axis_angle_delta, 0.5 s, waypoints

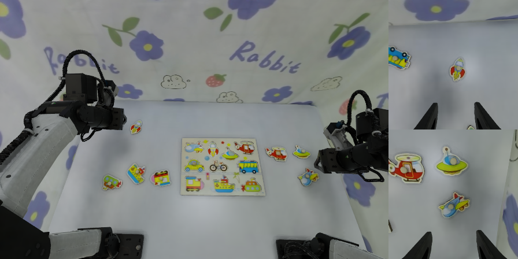R 247 -366 115, 15 -3 -99, -1 -100 3, 53. L 380 324 146, 50 -5 -87, -7 -100 2, 45. Camera 56 50 678, 48 1 -88, 3 -100 0

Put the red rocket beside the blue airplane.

right position: 0.3 0.6 6.5; rotation: 0.24 -0.97 -0.01 5.9; gripper: 8.1
left position: 3.2 -0.5 -5.5; rotation: 0.15 -0.99 0.00 2.3; gripper: 4.4
